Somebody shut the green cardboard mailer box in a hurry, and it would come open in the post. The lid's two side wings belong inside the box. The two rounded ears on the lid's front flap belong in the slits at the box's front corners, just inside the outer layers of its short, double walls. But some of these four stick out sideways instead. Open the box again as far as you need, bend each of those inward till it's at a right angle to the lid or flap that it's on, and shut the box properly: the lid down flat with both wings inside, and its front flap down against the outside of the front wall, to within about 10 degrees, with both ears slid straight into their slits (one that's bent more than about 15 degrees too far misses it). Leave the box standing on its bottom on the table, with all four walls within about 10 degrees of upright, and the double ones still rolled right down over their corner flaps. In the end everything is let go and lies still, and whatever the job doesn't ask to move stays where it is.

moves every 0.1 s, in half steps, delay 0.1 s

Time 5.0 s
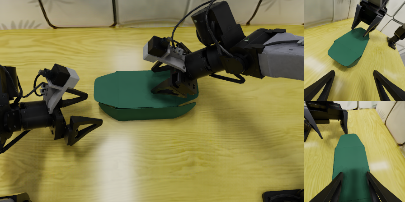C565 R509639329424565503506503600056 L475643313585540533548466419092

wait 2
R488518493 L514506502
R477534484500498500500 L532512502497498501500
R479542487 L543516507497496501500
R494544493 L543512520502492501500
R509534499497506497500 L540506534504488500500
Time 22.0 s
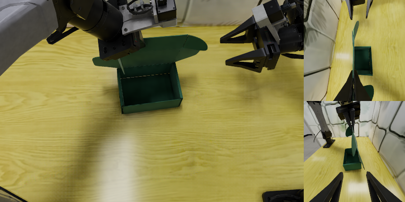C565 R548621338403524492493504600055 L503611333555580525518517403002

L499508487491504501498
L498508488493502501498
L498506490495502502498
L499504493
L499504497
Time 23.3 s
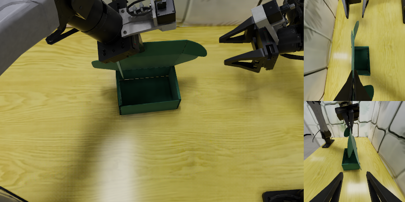C565 R547622336403523494494504600055 L502612331555581520516514402002

R444458479505524504500
R436466508506528502500
R446486514498526499500
R464492509498524499500
R478488501504520502500 L509496499
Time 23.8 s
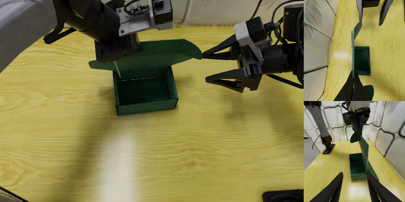C565 R535618326402521498500505600055 L501612331554582521518513402002

R486496487504518500500 L509496499
R488500477504516500500 L509496499
R493498491505516498500 L506496500
R490500498505516498500 L504496502
R488500503505516498500 L503496503
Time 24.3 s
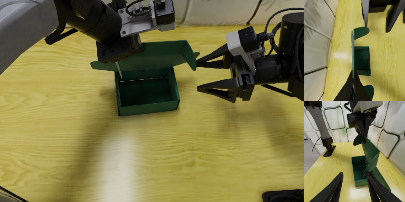C565 R531617320402520500501505600055 L502612331554582520517513402002

R486504498503516497500 L500496504
R492502503504516500500 L500496504
R494500510504516500500 L501498503
R492498514506516500500
R491498511507514499500
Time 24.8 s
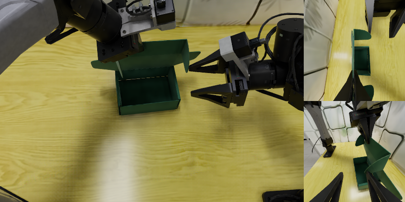C565 R527618317402521501502506600055 L502612331555581521517514402002

R495500513505514498500
R496502516504514500500
R491502516504514500500
R493502517504514500500
R497504516503514499500
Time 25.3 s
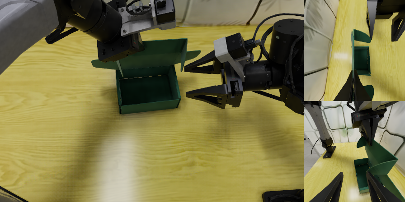C565 R525617316402521500501505600055 L502611331555581521517514402002

R502506520503516499500
R505506519503516499500
R505506519503514499500
R504508517503514499500
R505506515503512499500
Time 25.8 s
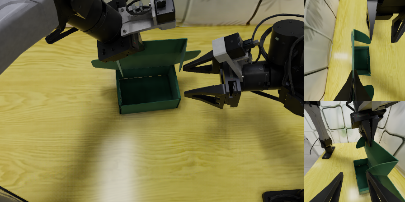C565 R525617317402521503504504600055 L502611331555581521517514402002

R502502512503508499500
R501498507
R500498504
hold
hold
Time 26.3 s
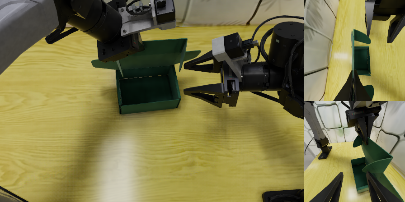C565 R525618319403521507508503600055 L502611331555581521517514402002

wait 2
R524496506
R547496511
R552492537
R543490553
R522486546500490500500
R512496555498490499500
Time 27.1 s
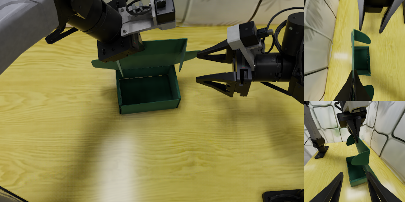C565 R532617326403521512512502599055 L502611331555581521517514402002

R512506559496490500500
R511508552496490500500
R505536535496490500500
R498560514497490501500
R495570507497490501500
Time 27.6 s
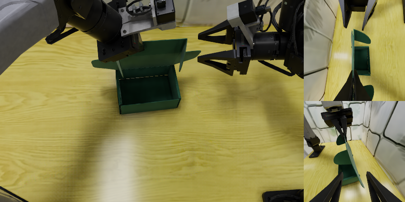C565 R533619338403522510511503599055 L502612331555581521517514402002

R497574497501492503500
R500574480503494503500
R502558455505494504500
R501540440505494504500
R498516454505494504500
